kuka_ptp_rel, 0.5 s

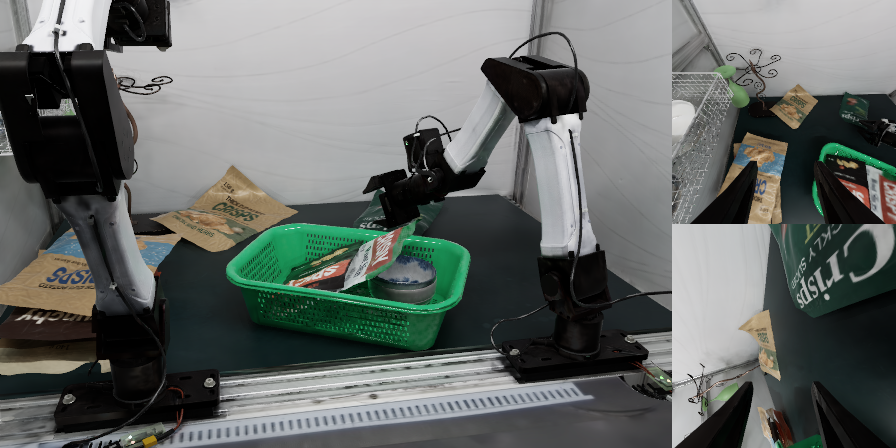R joints 18 109 53 26 -11 84, 467 -114 99, 75 45 -48, -41 -25 -88, 58. L joints -4 65 102 -68 0 0, 277 293 440, 85 -4 -52, -5 -100 0, 56. Camera -674 168 507, 92 -16 -36, -17 -98 0

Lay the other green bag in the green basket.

R: PTP_REL {A1 -7.63, A2 1.55, A3 -1.60, A4 3.08, A5 -2.79, A6 -0.91}
R: GRIP(58.5)
L: GRIP(55.8)
